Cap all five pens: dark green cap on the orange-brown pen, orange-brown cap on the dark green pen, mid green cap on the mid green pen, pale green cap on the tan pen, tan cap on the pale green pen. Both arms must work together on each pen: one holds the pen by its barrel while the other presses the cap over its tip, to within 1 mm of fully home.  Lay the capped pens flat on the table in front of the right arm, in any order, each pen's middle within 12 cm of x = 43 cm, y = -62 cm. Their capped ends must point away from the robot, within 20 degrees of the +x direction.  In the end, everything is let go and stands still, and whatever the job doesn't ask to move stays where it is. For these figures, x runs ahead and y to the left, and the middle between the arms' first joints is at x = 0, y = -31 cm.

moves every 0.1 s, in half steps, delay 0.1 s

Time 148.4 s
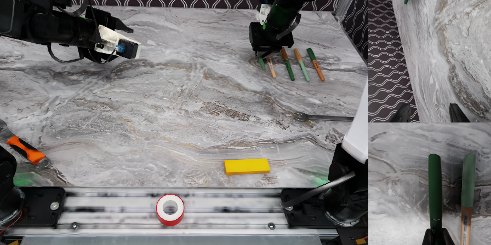C551 R554614406495595532600504503010 L469591390561554557475582449043

R522554468484506490517 L494508503
R523546467481506490515 L494508503
R523540467481506490500 L496508501
R522536466481506490500 L496506501
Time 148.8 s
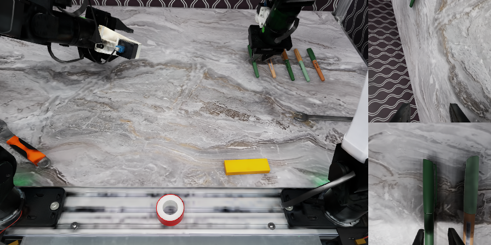C551 R554616407495594533600504503026 L469591390561554557474582449043

R522530466481506490500 L494508503
R522500466481506490500 L494506503
R522468466481506490500 L494506503
R523432467481506490500 L496508501
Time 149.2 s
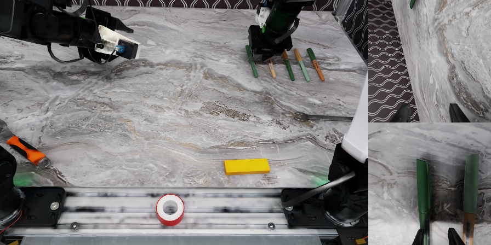C551 R554616406496595532600504503026 L469591390561554557474582449043

R521402470484506490500 L494506503
R522412466486506492500 L494506503
R523436459484506490500 L494506503
R524478451480506489500 L496506504
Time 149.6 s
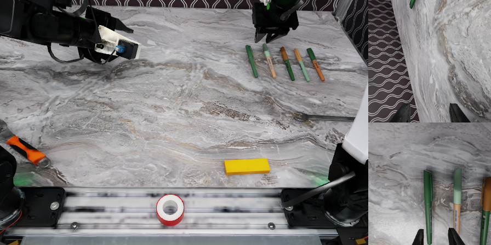C551 R554601409495594534600504503026 L469591390561554557474582449043

R524502451477506489500 L496506501
R523508459480506489500 L494506503
R522506466484506490500 L494506503
R521504470486506492500 L496506501
